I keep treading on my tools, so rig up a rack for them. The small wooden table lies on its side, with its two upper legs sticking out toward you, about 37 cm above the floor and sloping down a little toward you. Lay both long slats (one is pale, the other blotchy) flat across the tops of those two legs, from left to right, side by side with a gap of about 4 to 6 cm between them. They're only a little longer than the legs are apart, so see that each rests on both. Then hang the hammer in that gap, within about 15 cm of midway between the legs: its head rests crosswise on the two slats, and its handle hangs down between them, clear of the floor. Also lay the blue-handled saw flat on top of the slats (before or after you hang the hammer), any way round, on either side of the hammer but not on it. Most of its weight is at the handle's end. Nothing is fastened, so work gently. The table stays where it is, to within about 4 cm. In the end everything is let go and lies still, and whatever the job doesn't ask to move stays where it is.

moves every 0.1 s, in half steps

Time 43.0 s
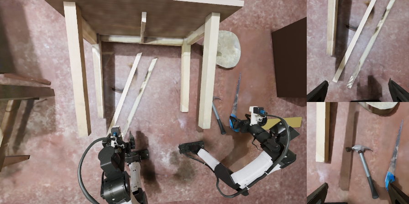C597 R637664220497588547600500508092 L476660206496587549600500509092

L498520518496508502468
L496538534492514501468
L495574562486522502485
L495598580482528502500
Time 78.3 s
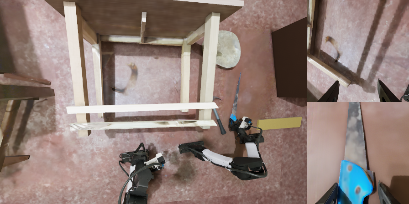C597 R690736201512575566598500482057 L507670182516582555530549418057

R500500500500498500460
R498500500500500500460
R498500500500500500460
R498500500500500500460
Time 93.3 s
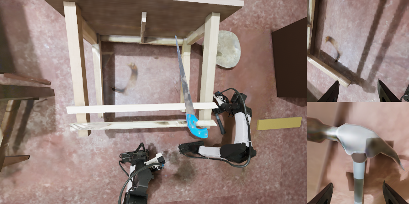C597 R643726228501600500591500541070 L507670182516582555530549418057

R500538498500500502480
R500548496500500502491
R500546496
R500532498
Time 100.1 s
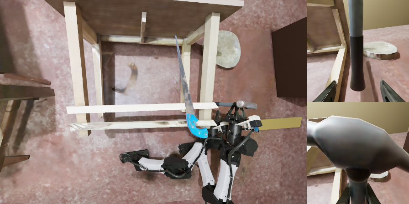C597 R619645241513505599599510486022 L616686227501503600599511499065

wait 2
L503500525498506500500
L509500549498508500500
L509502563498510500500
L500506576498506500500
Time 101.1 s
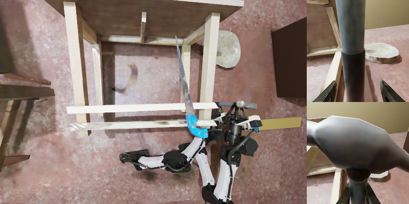C597 R619645241513506599599510486022 L617685241504504600599511496065

L497504528
L496506522
L494506515
L494506515
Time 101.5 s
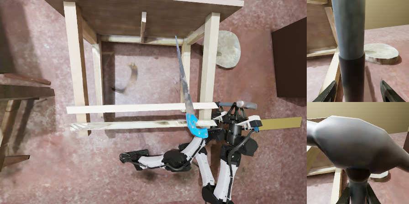C597 R619645241513506599599510486022 L617685242505504600599511495065

L492506515
L492504513
L495502509
L500502504
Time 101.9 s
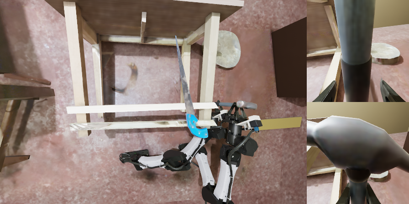C597 R619645241513506599599510486022 L616686244505504600599511495065

hold
hold
hold
L500500498500498500460
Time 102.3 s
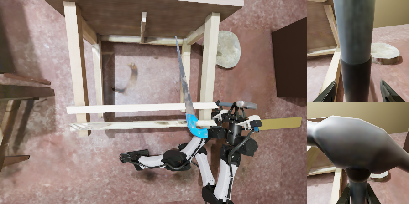C597 R619645241513506599599510486022 L616686244505505600599510495065

L500500498500498500460
L500500498500500500460
L500500498500500500466
L502500498500500500466
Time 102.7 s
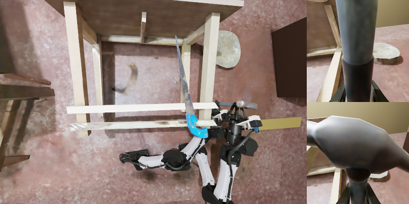C597 R619645241513506599599509486022 L616686244505505600599510495035

L500500498500500500466
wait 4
R500500500500500500539
R500500500500500500539
R500510502498500502527
R500534504492500501500 L496478500
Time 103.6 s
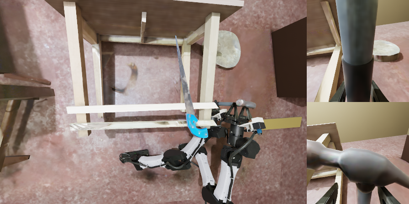C597 R619640241513502599599510487060 L617689244505506600599512494035

R500534504492500499500 L496478500
R502532504492500499500 L496478498
R502532504492500499500 L496478498
R502532504492500499500 L496478500
R492530477492498499500 L496480500
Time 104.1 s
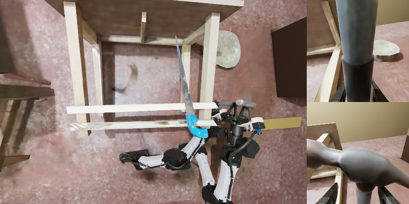C597 R619641241513502599599510487060 L617689244505506600599513494035

R487526450492496499500 L496478500
R513522423490504501500 L496478498
R540522410488512503500 L498478498
R589540443479526506500 L496478500
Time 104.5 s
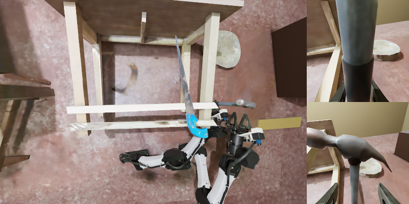C597 R623642227520505598597509480060 L617690244505506600599513494035

R619554483471534509500 L496478500
R633562519466536512500 L498478500
R637548535470536513500 L498480500
R638522527477536511500 L497480492502502500490
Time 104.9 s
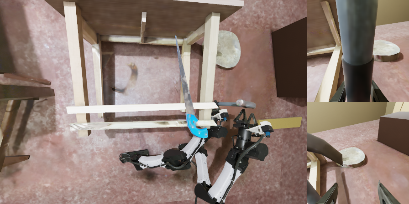C597 R645654230537525589591511459060 L617689244505506600599513494035

R641508516481536512500 L496480483504506502490
R647492500485536510500 L489482471505512507490
R650494491487536511500 L487478458505518511490
R651498483489536513500 L485476440507526513490
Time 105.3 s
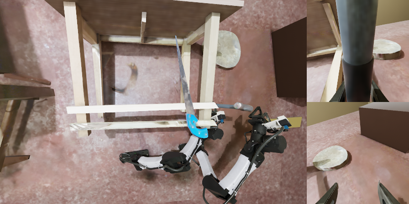C597 R669656230552536577580512441060 L612690240508504600598517491035

R650500476489536513500 L484476424506532515490
R636500475491534511500 L480480411509534513490
R624500474493530509500 L474484407509534513490
R597500479495524509500 L464492403507530507490
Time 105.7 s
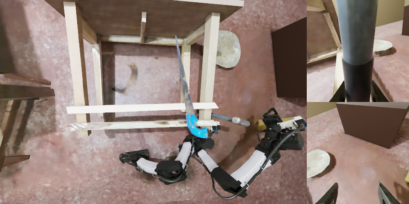C597 R690657227561544566569512428060 L605687226521500598595522479035

R576500482497520508500 L458498405506526505490
R545500489499512506500 L452504406504518496490
R527498493500508504500 L448506410501512492490
R517498494500506504500 L441512411498504486490
